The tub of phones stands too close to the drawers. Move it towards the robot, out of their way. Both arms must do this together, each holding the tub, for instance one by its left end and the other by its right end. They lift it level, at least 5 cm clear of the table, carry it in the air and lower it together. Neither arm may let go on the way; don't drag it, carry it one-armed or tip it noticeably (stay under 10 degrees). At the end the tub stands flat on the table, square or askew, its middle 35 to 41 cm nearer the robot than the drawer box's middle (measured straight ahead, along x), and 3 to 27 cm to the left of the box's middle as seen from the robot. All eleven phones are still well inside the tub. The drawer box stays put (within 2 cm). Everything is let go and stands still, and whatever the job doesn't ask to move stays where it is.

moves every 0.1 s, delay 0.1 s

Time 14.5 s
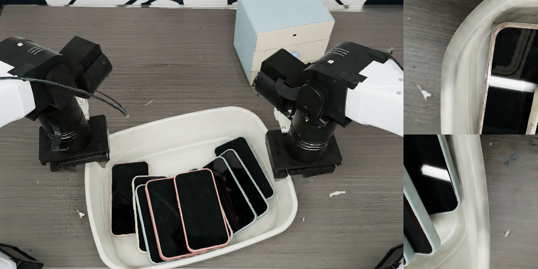C556 R537650328499600501599501512045 L451650332503600502598497520045

R508492492497501497500 L495492490497501502500
R505494495 L497493494
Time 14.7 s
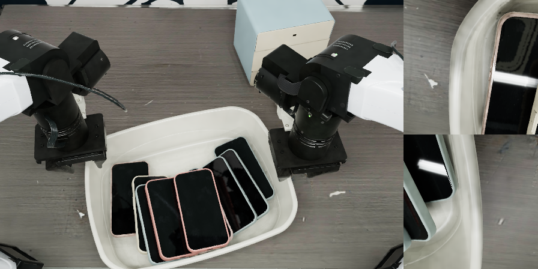C556 R539649326501600499599499512045 L450648331501600500598499520045

R502494498 L498493497
R501494499 L499493498
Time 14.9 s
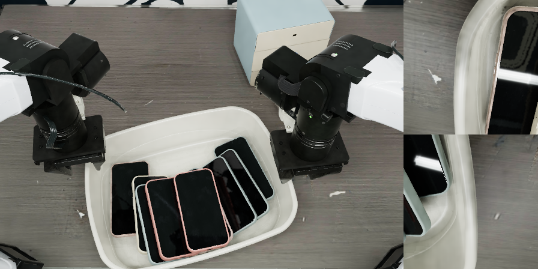C556 R539649326502600498599498512045 L450648330501600499598499520045

R501494499 L499493499
R501494499 L500493499
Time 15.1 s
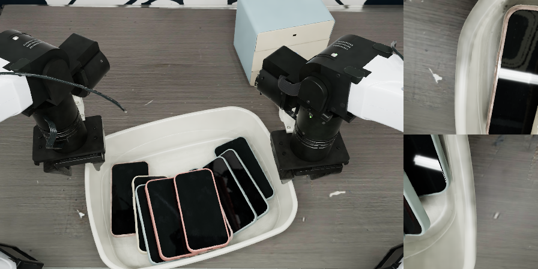C556 R539649326502600498599498512045 L450648330501600499598500520045

R501494500 L500493499
R500494500 L500493499
R500494500 L500493499
R500494500 L500493499
R500494500 L500494499
